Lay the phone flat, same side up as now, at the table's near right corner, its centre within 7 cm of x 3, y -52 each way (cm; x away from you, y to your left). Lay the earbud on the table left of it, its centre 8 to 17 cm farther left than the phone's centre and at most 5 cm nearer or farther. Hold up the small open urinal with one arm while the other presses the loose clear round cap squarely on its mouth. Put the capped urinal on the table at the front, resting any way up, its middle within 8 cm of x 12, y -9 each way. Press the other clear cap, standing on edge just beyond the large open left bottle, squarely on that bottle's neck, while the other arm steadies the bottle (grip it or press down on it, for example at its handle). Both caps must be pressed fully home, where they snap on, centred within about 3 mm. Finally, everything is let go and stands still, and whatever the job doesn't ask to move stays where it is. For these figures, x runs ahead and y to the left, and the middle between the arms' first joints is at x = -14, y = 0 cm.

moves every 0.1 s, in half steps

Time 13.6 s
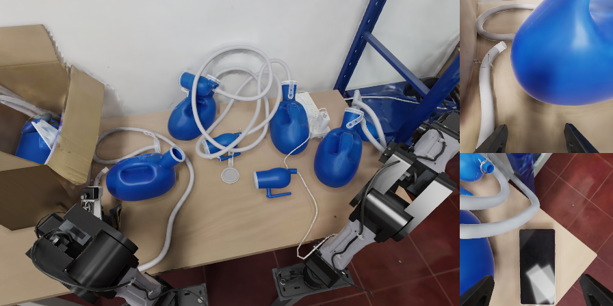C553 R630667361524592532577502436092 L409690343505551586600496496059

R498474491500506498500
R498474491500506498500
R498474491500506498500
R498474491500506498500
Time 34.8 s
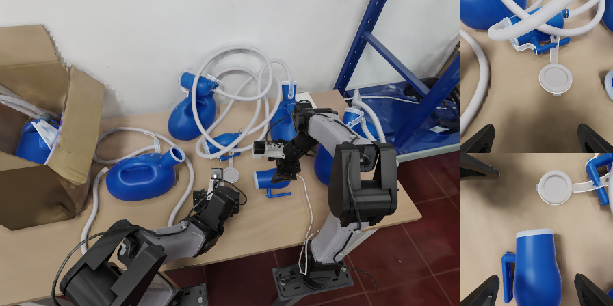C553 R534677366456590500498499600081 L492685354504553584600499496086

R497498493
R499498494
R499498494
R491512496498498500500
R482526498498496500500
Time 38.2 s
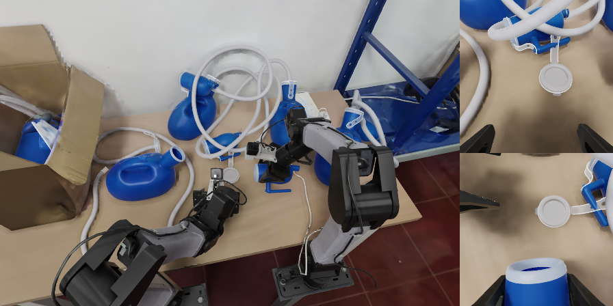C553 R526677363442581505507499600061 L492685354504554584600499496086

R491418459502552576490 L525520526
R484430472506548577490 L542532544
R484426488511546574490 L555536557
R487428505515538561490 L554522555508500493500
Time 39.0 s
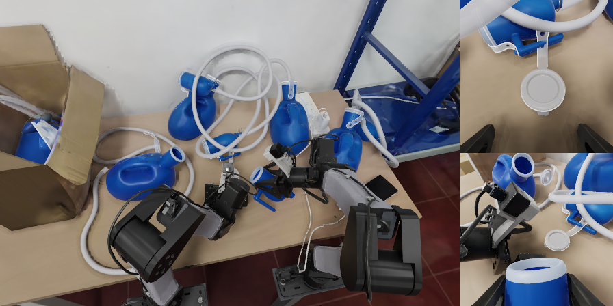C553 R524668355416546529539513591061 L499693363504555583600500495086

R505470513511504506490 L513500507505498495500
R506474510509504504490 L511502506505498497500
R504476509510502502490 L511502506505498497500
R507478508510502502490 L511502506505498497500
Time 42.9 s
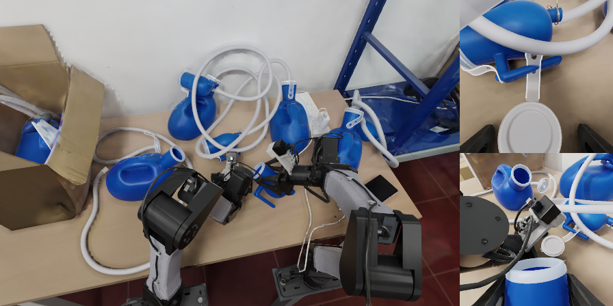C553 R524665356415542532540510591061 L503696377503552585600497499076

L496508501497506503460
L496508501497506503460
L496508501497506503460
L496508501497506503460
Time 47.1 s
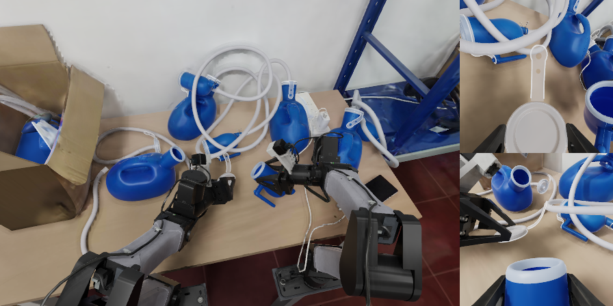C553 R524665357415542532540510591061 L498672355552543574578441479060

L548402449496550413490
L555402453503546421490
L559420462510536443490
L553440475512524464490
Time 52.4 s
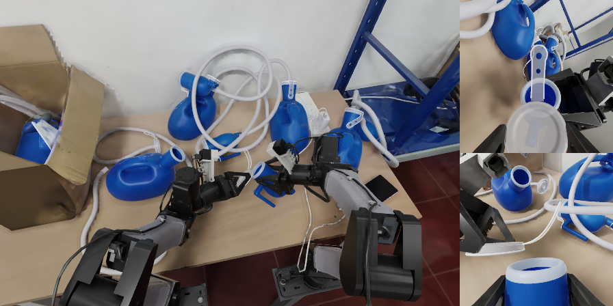C553 R524665357415542532540510591061 L513662353581519556542415468060

L539472574509492498490
L530484552506492499490
L523494536504492499490
L511496523504494499490
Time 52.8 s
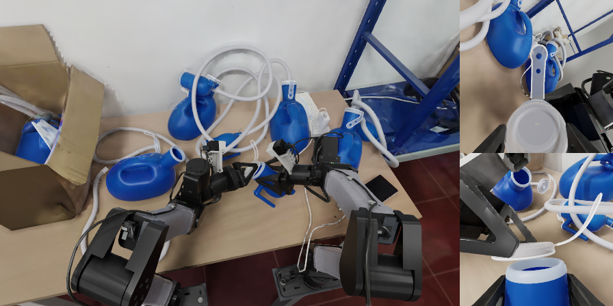C553 R524665356415542532540510591061 L518661359580518558543416467060

L508496520
L509500516
L512502513
L516504512
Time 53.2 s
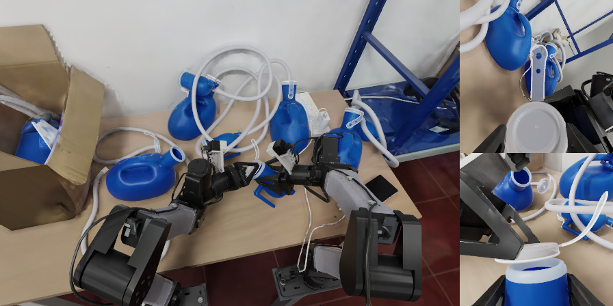C553 R524665356415542532540511591061 L518660360579516559543416466060

L517508508
R497490503505498503490 L523524497493502503490
R493482505509496504490 L528540484487508503490
R489472504513492507490 L533550472483514504490
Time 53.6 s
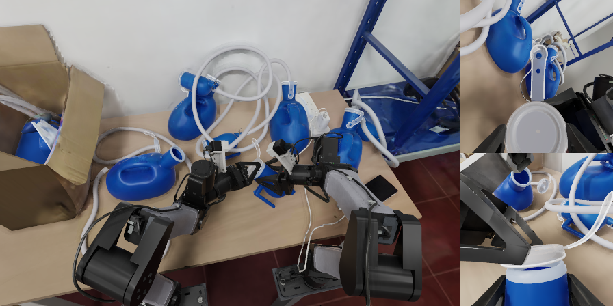C553 R524665356415542532540511591061 L520661360578516561544417466060

R487462505518490510490 L536558459476522505490
R484452507522488513490 L536566448472526506490
R480442508527486516490 L536574438467530509490
R476430507531482519490 L541588423461536510490
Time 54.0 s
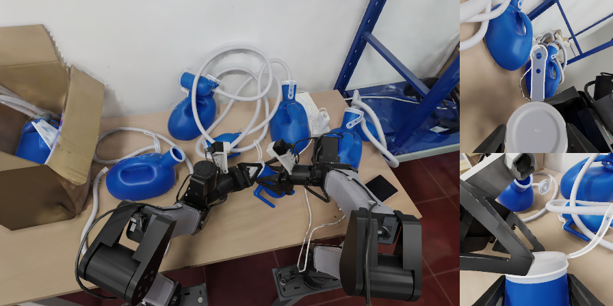C553 R524665356415541532539511591061 L521662360578517560543416467060

R472416508536478522490 L544602409454542513490
R470410506540476523490 L546610400452544514490
R466402505543474526490 L550616392448548515490
R466404505542474525490 L550614392450548514490
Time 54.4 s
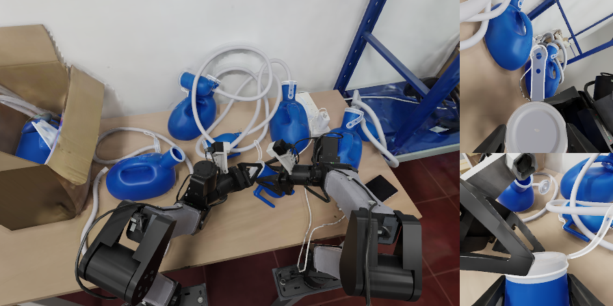C553 R524664356415541532539510592061 L521662360578517560543416468060

R468404505542474525490 L548614394450548514490
R474422507534480522490 L541592417461538512490
R482442508525486516490 L534572440471530510490
R488460508518492510490 L525552458480522508490
R494476509511496506490 L517534477489514506490
R499490506506500501490 L510518492495506503490
R505504505500504498490 L503502505502500500490
R505502505 L503502505
R505502505 L505502503
R503502505 L505502503
R501502504 L505502503
R501502504 L505502503
R503502505 L505502503
R503502505 L505504503
R503502505 L503502503
L503502503
L503502503
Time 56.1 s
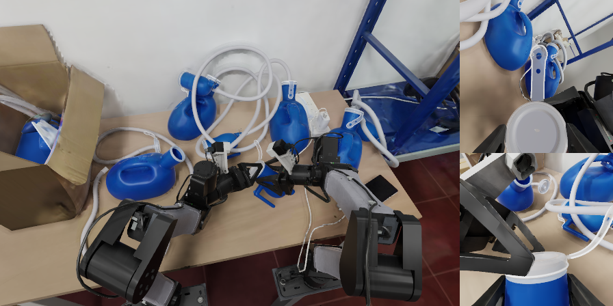C553 R524665356415542532539510591061 L521662360578517560543416467060

L503502503
L503502503
hold
hold
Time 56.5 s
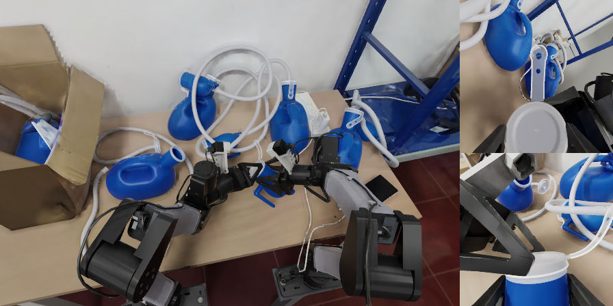C553 R524665356415542532539510591061 L521662360578516560543416467060

hold
hold
hold
hold
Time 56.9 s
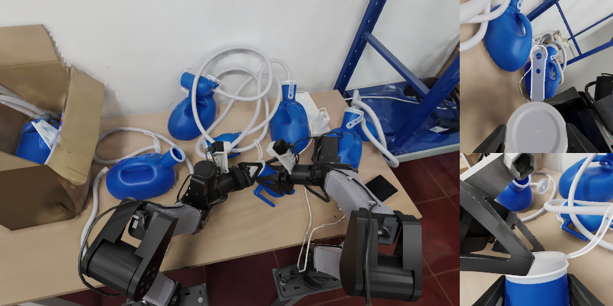C553 R524665357415542533540510591061 L521662360578516560543416467060

hold
L502502498
L503502497
R492486500507494506490 L511524480487514503490
R485468501514490509490 L521546462475524503490
R479450502519484514490 L529566441464532504490
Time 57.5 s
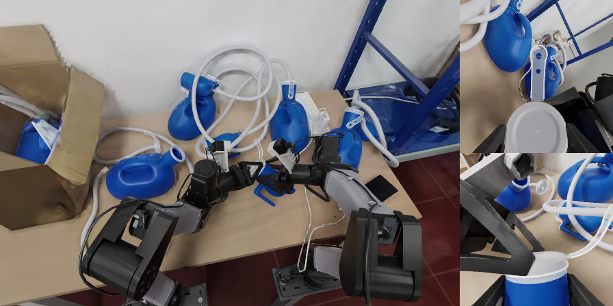C553 R525664357416542533541509591061 L521662361578516560543416467060

R473434500526480520490 L534584419456540507490
R466416497534474524490 L538602400447546509490
R460400495541470529490 L543616378438552511490
R458394495543468530490 L544620372436554511490
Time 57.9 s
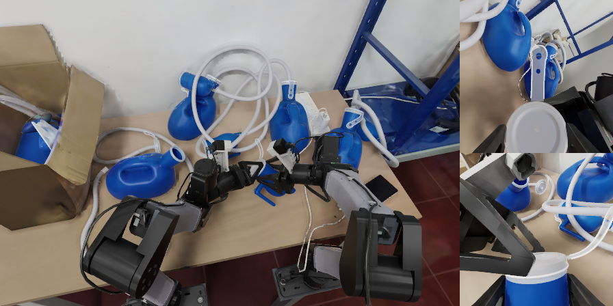C553 R525664357416542534541509591061 L521662361579516559542416467060

R456390495544466532490 L545624367434556512490
R456390495544466532490 L545624367434556512490
R456390495544466532490 L545624367434554512490
R464412496535472526490 L538602394447544509490
R472434498526480520490 L530580420459534508490
R480454498517486514490 L521560441471526504490
R486474497510490508490 L512538464479518502490
R493490496503494505490 L505520479488510499490
R499506494496500501490 L497502495496504499490
R499504494 L497504493494504499490
R499504494 L497504493494504499490
R497504493 L497504493494504499490
R497504493 L497504493494504499490
R497504493 L497504493494504499490
R499502496 L497504493494504499490
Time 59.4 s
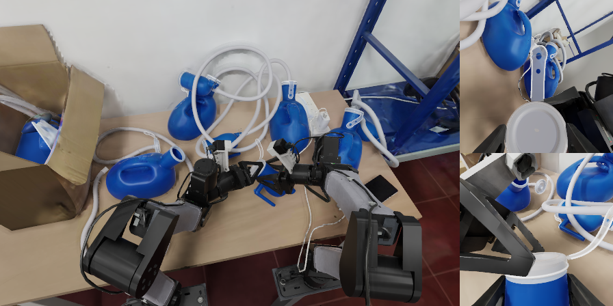C553 R525665357416542534541509591061 L521662361579517558542415467060

R499502496 L497502493
R499502496 L499502494
R499502496 L499502494
R499500496 L499502494
R497500495 L499502496
R497500495 L499500496
R497500495 L499502496
L499502496
L499502496
L499502496
L499502496
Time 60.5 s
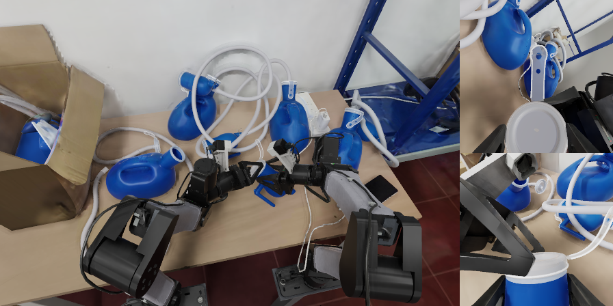C553 R525665357416542534541510591061 L521662361580517558542415467060

L499502496
L499502496
hold
hold
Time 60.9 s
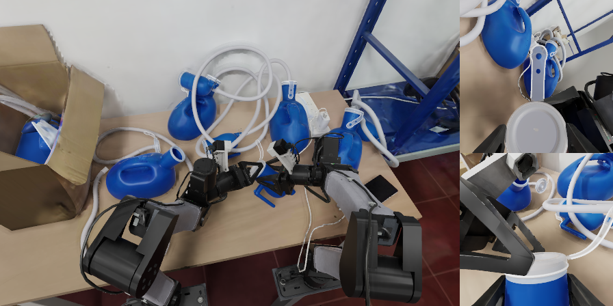C553 R525665357416542533541511590061 L521662361580517557541415468060

hold
hold
L498500498500500500525
L498500500500500500525
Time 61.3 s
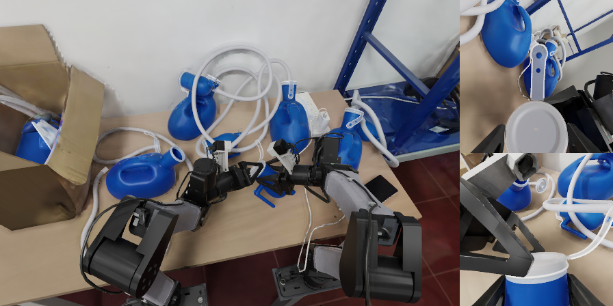C553 R525665357416542533541511590061 L521662360581517557541415468062

L498498500500500500521
L494494507504494499500
L494490511508492500500
L493488515508490500500
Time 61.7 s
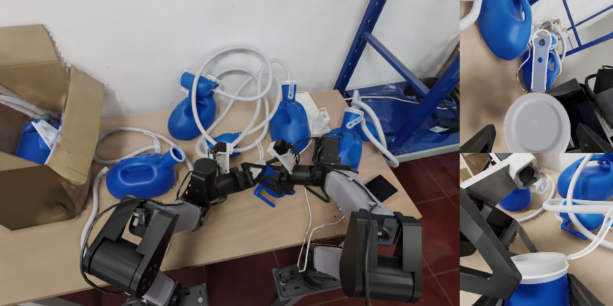C553 R525665357416542533541511591061 L523664358583519552539413470084

L491488514510490500500
L491488514510490500500
L476480517510490500500
L459470518510490500500
L428452521503482503461
L400434527499472504461
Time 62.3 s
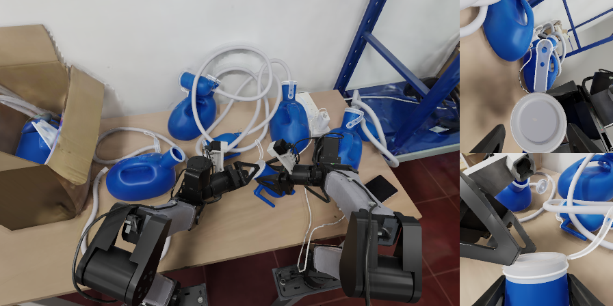C553 R525665357416542533541510591061 L517661359582520554539412473055

L390430533486452509481
L390436537470436514500
R489512502494500489490 L389454541453422518500
R477522501491500477490 L376472545442410520500
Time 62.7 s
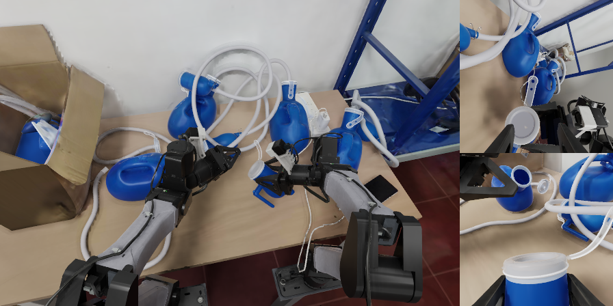C553 R523665356415543531539510592061 L504646362568528568545411492046

R456546505482502453490 L363490546434402522500
R450564514474508431490 L354500540429398524500
R448576521469514417490 L344502540431396524500
R457594528464522410490 L337510542432396522500
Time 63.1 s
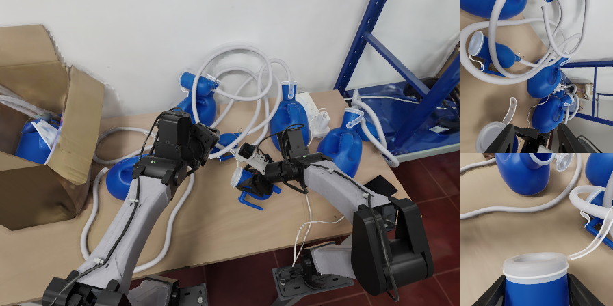C553 R508671354428567519531507595061 L488638369536553577544418536046

R482602525467528417490 L325528552433396518500
R501598523475530429490 L318534555437400515500
R524584520484528450490 L320544565451410508500
R530572521493524466490 L329548571463422502500
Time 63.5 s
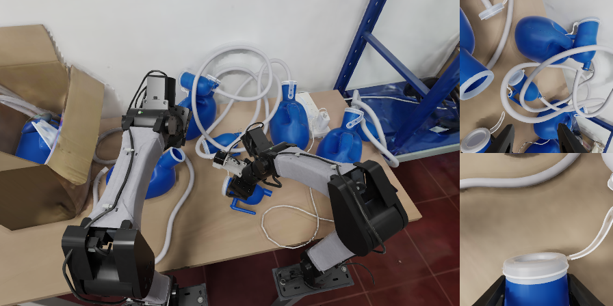C553 R503684354450586512537509592061 L465640380505575566520434573046

R530556521497520477490 L340554578474432496500
R523550517499514484490 L350552588483440494500
R520544512499512485490 L362556589487448495500
R519536508499512487490 L371562586487454493500
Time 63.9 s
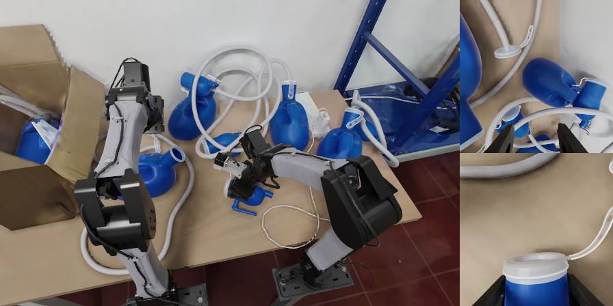C553 R504687356454588513540508591061 L444648394494581558493442581046

R518528510501510488524 L396582565479464495500
R516526510500510490524 L416600547470472496500
R517526508498510489521 L442614520464482498500
R519528506499510487500 L456622505459488499500
